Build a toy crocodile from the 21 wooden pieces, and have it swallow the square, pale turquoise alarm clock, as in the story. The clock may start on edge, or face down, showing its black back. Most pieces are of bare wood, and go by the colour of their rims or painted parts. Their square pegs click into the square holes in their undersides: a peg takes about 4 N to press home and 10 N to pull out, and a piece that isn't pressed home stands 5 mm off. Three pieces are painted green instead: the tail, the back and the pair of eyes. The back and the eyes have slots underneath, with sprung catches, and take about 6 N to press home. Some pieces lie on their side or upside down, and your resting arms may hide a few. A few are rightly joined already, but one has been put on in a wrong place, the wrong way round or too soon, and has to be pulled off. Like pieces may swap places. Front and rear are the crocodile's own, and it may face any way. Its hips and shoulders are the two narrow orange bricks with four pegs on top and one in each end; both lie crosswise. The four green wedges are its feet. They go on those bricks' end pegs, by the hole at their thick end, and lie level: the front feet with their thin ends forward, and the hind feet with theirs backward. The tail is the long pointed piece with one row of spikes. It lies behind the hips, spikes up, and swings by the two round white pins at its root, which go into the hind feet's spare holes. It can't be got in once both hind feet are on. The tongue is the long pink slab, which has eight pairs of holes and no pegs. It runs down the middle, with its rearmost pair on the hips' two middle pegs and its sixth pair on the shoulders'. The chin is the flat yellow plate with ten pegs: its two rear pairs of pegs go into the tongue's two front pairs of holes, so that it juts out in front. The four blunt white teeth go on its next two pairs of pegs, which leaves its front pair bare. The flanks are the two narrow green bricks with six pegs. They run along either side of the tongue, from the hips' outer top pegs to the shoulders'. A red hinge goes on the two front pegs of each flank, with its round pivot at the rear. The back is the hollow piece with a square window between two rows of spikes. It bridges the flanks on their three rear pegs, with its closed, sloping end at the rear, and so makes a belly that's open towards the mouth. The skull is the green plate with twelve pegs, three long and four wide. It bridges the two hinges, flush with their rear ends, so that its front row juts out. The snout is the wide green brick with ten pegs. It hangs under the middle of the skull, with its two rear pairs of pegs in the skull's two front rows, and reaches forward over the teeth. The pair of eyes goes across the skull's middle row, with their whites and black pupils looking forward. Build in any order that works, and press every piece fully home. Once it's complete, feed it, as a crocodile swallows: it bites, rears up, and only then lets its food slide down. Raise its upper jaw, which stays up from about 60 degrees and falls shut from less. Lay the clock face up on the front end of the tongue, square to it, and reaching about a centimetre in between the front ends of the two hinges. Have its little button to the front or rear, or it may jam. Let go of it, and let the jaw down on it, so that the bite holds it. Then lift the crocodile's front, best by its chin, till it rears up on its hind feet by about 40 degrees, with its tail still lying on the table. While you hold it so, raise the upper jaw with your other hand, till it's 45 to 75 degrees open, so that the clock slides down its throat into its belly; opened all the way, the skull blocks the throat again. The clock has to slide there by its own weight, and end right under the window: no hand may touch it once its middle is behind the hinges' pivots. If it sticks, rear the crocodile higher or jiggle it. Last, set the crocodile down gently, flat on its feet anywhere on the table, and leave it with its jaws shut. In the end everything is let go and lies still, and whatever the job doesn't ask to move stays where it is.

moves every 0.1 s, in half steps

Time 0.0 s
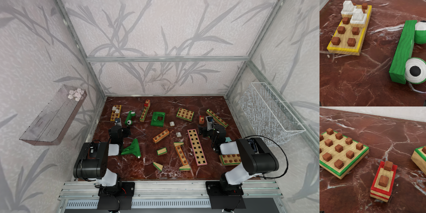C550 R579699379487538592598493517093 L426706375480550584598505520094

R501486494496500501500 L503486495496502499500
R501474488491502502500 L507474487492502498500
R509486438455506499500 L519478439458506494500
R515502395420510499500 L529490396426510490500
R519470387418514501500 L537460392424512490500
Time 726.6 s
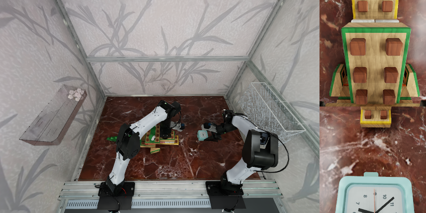C550 R568693351430571502502499600060 L506689354497600501497501400087

L505500497
hold
hold
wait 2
L504510507502500499500
L511520513505500495500
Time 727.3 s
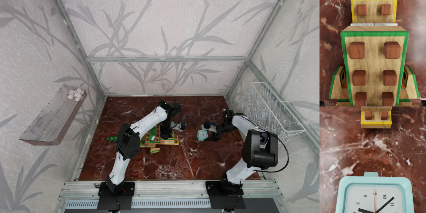C550 R568692351429571502502500600060 L507690354498600501497501400087

L510536511505500497500
L508546510
L505544505
L503540505502500499500
L500528502502500500500
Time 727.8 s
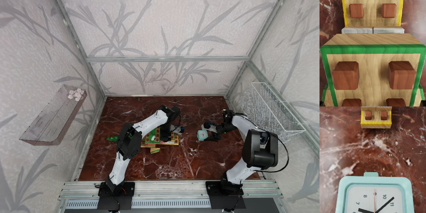C550 R568692351429571502502500600060 L507699354498600500497500400087

L498518500500500500500
L498510500
L498506500
L500500502
hold
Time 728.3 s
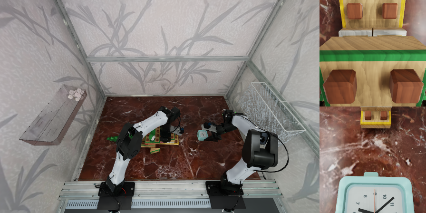C550 R568692352429571502502499600060 L507701354498600500497500400087

L498500501502500500495
L498500501502500500495
L498500501500500500494
L498496501502500500494
L500496502502500500494
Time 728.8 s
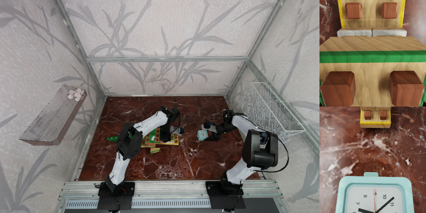C550 R568693352430571502502499600060 L506702354497600500496500400079

L500496502502500500494
L500496502502500500494
L500496502502500500494
L500496502500500500494
L500496502500500500494
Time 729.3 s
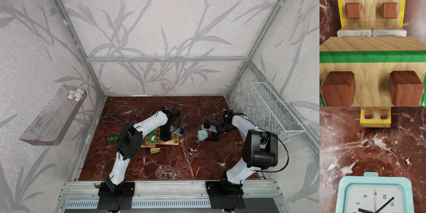C550 R568693352430571502502499600060 L506702354497600500496500400068

L500496502500500500494
L500496502502500500494
L500496502502500500494
L500496502500500500494
L500496500500500500495
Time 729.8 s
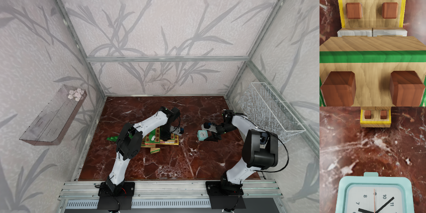C550 R568693352430571502502499600060 L506702354497600500496500400063

L500496500500500500495
L500496500500500500507
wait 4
L500488500500500492500
L500478502500500484500
L508450500498504456500
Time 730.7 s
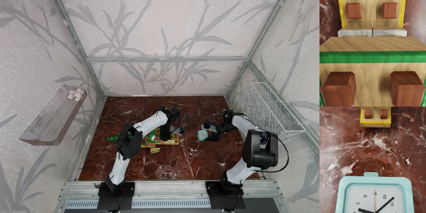C550 R568693352430571502502499600060 L506701354499600500496500400063

L519420496497508429500
L518392492496514406500
L517376490494518396500
L501378486498518399500
L487384485499518401500
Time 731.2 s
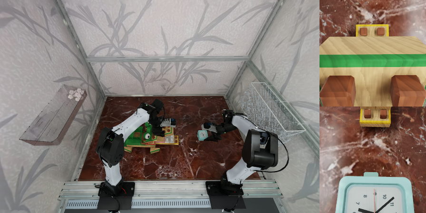C550 R568693352430571502502499600060 L503685354545589497496498400063

L476394482502518406500
L465398481502518406500
L455410481503516410500
L449416481503514410500
L444432484503508418500
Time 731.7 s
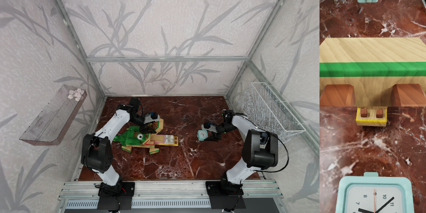C550 R568693352430571502502499600060 L492673353580559494493499400063

L441444490504502425500
L449464498503498445500
L459482509499494463500
L480490505500498475500
L493492504500498482500
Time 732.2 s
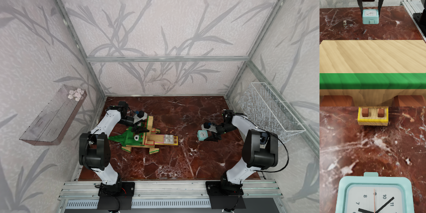C550 R568693352430571502502499600060 L483669354591541496495500400063

L497494503501498486523
L497494503501498486523
L497494503501498486514
L500496502499498487500
L502498500498500489500
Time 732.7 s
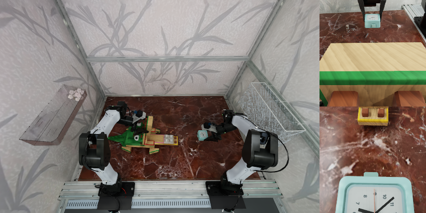C550 R568693352430571502502499600060 L482668355593537497496501400085

L502504499498500493500
L500506498
L500508500
L500506502
L500506502
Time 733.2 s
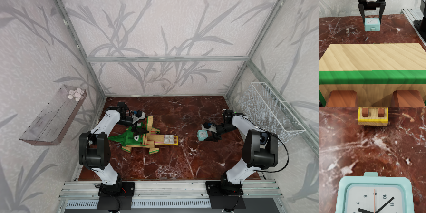C550 R568693352430571502502499600060 L483668355594534497496501400085

L500504500
hold
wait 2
R489500510500506500490
R477500519502512500490
R447500524502514500490
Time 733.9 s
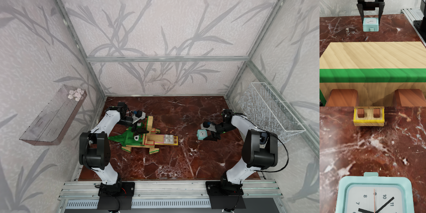C550 R567693353430571504505500600060 L483668355594534497496501400085

R418500523503514503490
R395496516503512503490
R389490516505512503490
R387488516507512504490
R389492516507512504490
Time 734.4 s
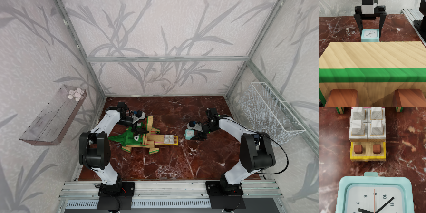C550 R545694354430571503506502600060 L483668355594534497496501400085

R390494514507512504490
R391492517508510502490
R389492516508510502490
R389498516506510501490
R390498523507508504490
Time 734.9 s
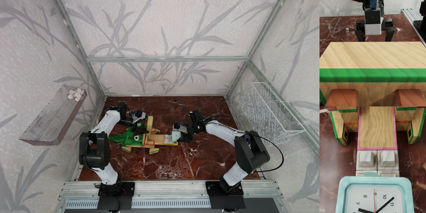C550 R523695351431572501506504600060 L483668355594534497496501400085

R388494528509508504490
R394492530513506505490
R397492526513504507490
R414496524513502507490
R426500525513502507490
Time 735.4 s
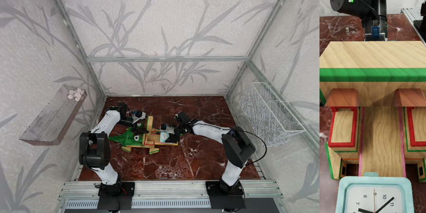C550 R504698351431573500504504600060 L483668355594535497496501400085

R447504524513502507490
R459506523513502507490
R475512517511500505490
R483512512510500502490
R487510509508500502490
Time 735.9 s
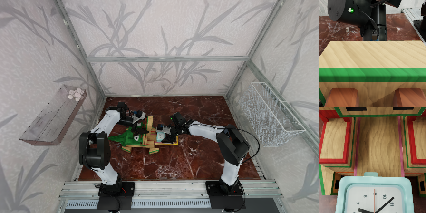C550 R500700352430572501504503600060 L483668355594535497496501400085

R489504510508500502490
R491500510509500504490
R491498510509500504490
R491498510509500504490
R491498510509500504490
R494498509507500504490
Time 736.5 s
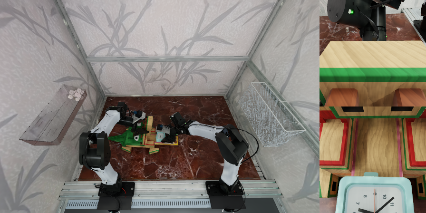C550 R499700353430571502504501600060 L483668355594535497496501400085

R495502505
hold
hold
hold
hold
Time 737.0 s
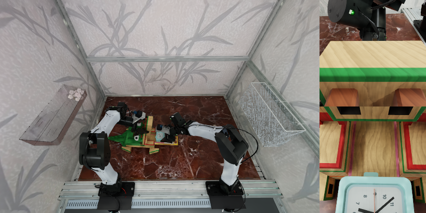C550 R498701353429571503504499600060 L483668355594535497496501400085

hold
R500502500
R498502501502502500490
R496506501
R492510500
R487508501
R487508503498502500490
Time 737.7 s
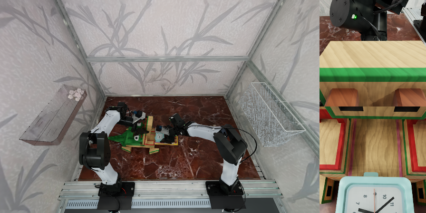C550 R497702353429571504504498600060 L483668355594535497496501400085

R485506503
R483506502
R483504502
R485504501
R491504502
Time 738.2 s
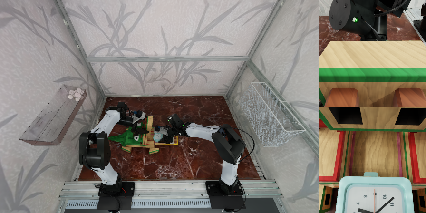C550 R495702353428570504504498600060 L483668355594535497496501400085

R496504501
R498504501
hold
hold
hold
hold
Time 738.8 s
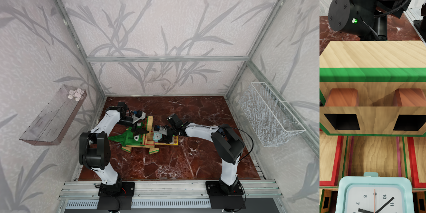C550 R494702353428570504505498600060 L483668355594535497496501400085

R504504499
R504502499
R504504499
R502502499
R502504499
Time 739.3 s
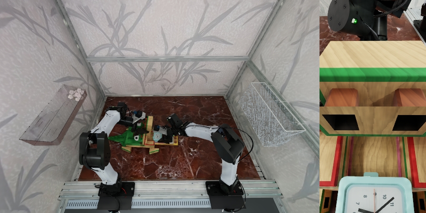C550 R494702353429570504505499600060 L483668355594535497496501400085

R504504499
R502504499
R502504499
R502504499
R502504499
R500500500500500500522 L499500496500502500495
R500498500500500500522 L500500492500506500495
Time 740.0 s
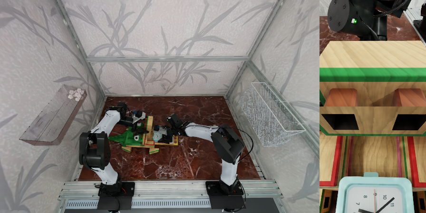C550 R494703353430571504505499600071 L483668354594535496496500400083

R502488500502500500520 L499500494500504500494
R503468503 L500500500500502500494
R511438497502496507500 L501500506502502500494
R520410493502494509500 L501500506502502500494
R526380496508488527500 L501500506502502500494
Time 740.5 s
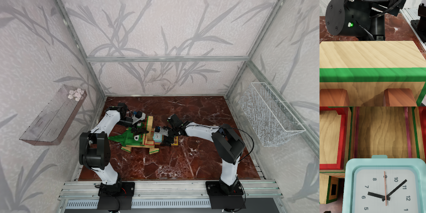C550 R498703351434575501506504600081 L482668353594535495495500400072

R529360501514482543500 L500500508502500500494
R555388503520478560500 L500500508502500500494
R583432496521476567500 L501500506500500500494
R607480491521480567506 L501500504499500498494
R610492498525484566506 L501500502499500498494
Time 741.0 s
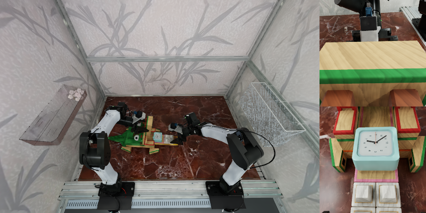C550 R518698352418557501505505600085 L482668354593536496495501400064

R582494501526490556500 L502500500497500497494
R556494505526494543500 L502500500499500498495
R520496501520494529500 L502500500499500498495
R502506492510494517500 L500500500498500500507
R494494492509494513500 L499502504
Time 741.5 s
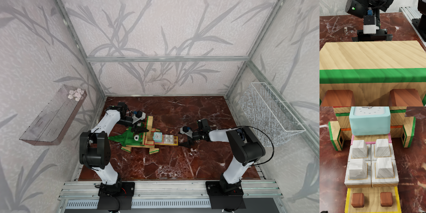C550 R529705352411545506509504600087 L482668354593535495494501400064

R493482496509494513500 L499506506498498501500
R492476498509494513500 L503514511497496512500
R493478496509492513500 L507520514497492522500
R493478496507492512500 L519532517498488541500
R493478496507492512500 L529542517498486557500
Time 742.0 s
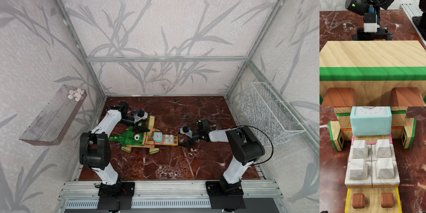C550 R529704352410543506508503600087 L485669354591542495495499400063

R495480497508494510500 L536552515500484568500
R497484497506496508500 L537558515501484572500
R499490498505498505500 L536566515502484575500
R500492500 L530570513504484577500
R500494500 L524574512504486575500
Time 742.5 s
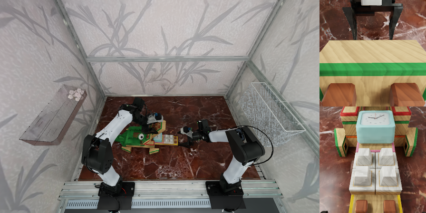C550 R528703351408539504505501600087 L496676353569573496495500400063

R500496502 L520576509504488575500
L515574508504490569500
L511568505505492563500
L507556504505494548500
L505542503503496538500
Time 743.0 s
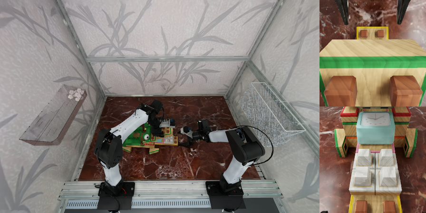C550 R528702351408539505505500600087 L504686353540592498495500400063

L503528503503498523500
L503518503503500515500
L501510502502500507500
L500506502
L500504502
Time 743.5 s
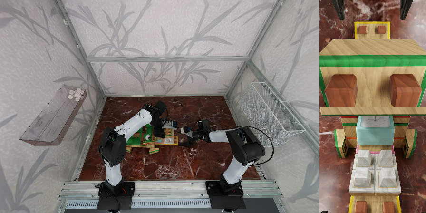C550 R528702351408539505505500600087 L505689353534594498495499400063

L500504502
L500504502
L500504502
L500504502
L499502504
L499502504
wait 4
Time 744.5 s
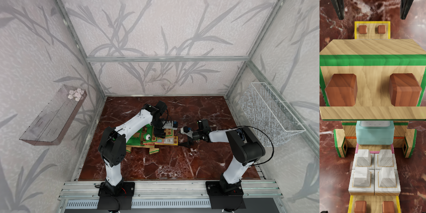C550 R528702352408539505505500600087 L505689353533594498495500400063

R494504507504502501500 L500500500500500500522
R486508515508502502500 L503500497498500500522
R478522515508502502500 L503500497499500498514
R470536513 L504498499
R470552503496502499500 L502484499
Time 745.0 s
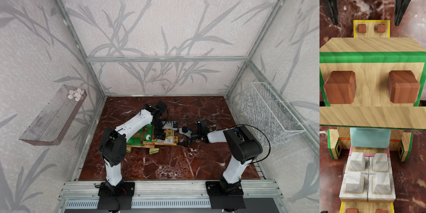C550 R525704353408538507506495600087 L505690353532595497495499400085

R476554498492502498500 L499472498
R481546495492500498500 L490446506511498498500
R485540492492498498500 L480424514523494499500
R491530494494498499500 L469400527555484495500
R497520495 L461374542583476487500
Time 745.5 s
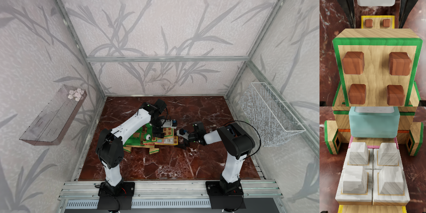C550 R523710352408539506505498600087 L501682354530595509497510401085

R499516498496500499494 L450364529600468477500
R499516496494500499494 L449366525604462470500
R499516498494500499488 L445376515600456462500
R499516496494500499488 L443374515598452454500
R499516496494500499488 L440372510592448444495
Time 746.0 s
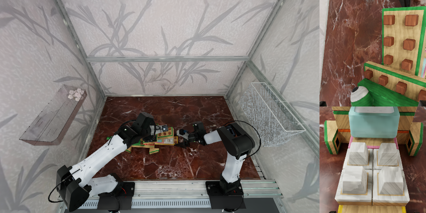C550 R523710352408539506505498600070 L488665350535570563518561423084

R499516496494500499488 L435366505590446435495
R499516498494500499488 L430364500584444424495
R498512500498500500488 L422364491582444415500
R500510500498500500494 L415366486575444405500
R500510500499502498494 L411368478570446400500
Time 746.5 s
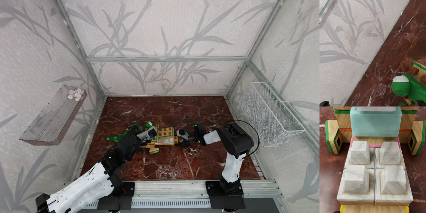C550 R523710352408538505505499600063 L476651345529521593559573465079

R498508500499502498494 L415382477559452399500
R500508500499502498504 L420400472553458402500
R500508500 L446432479536472426500
R500508500 L467462482522486452500
R500508500 L476468488514492466500
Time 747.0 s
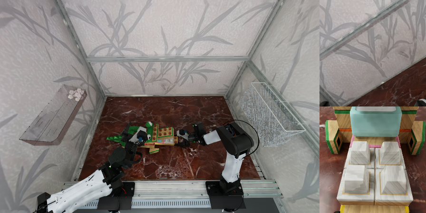C550 R523711352408538505505499600063 L469642342514492599585552492079

R500508500 L480472491510496474500
R498508500 L483476494510498478500
R500508500 L485480494509498482500
R500508500 L487480495509498482500
R500508500 L487482495508498483500
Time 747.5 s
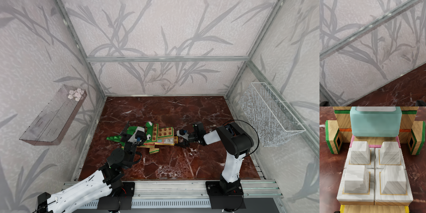C550 R523711352408538505505499600063 L467641341513489599588548494079

R500508500 L489484495506500485500
R500508500 L493488496504500491500
R500508500 L496494499
R500508500
R500508500 L502504500
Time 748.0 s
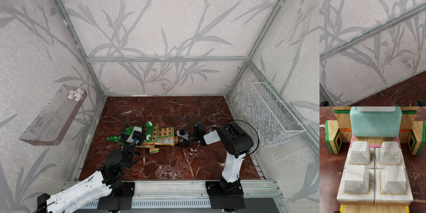C550 R523711352408538505505499600063 L466639341512485598590543496079

R500508500 L502504500
R500508500 L502502500
R500508500
R500508500
R500508500
R500508500
R500508500
R500508500
R498504500
R498500500
R498492500
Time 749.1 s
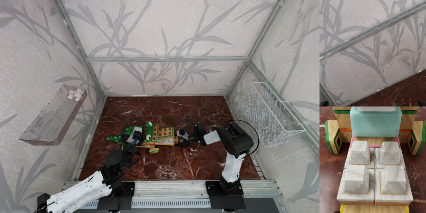C550 R523711352408538505505499600063 L466639341512486598590543495079

R498482500
R496472499498502493500
R497460497496502493500
R498450493492500490500
R496436491490500491500
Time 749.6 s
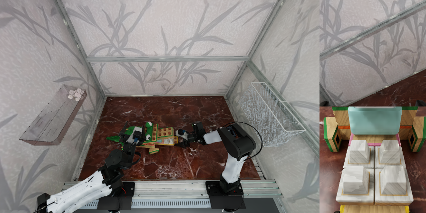C550 R522710351411545505506500600063 L467639341512486598590543495079

R494418490489500493500
R492402490489500495500
R487392493490500498500
R483384494492500500500
R476376496493500502500
